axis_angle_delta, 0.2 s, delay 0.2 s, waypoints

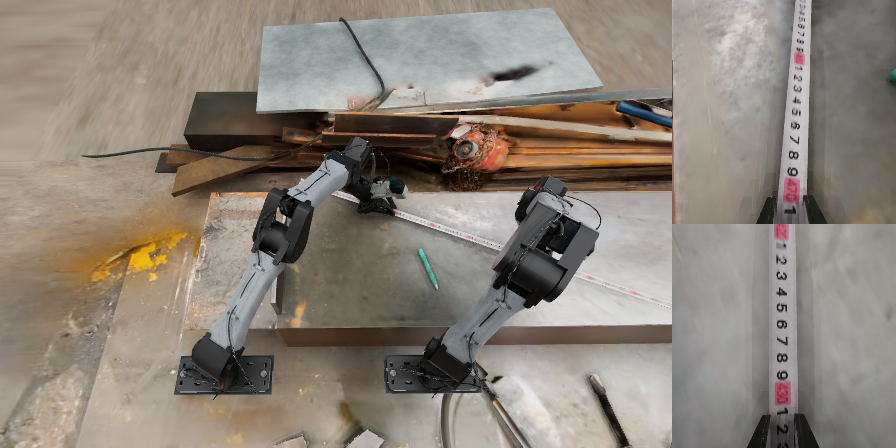R 265 -537 39, -21 -50 -84, -92 40 -1, 15. L 422 -174 21, -23 -77 -59, -95 31 -4, 17. Camera -97 -7 871, 49 -1 -87, -1 -100 1

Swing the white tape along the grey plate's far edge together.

right position: 5.4 -2.8 0.4; rotation: -0.20 0.13 0.97 8.0; gripper: 0.0
left position: 0.7 -0.3 -0.9; rotation: 0.52 0.23 0.82 7.2; gripper: 1.1
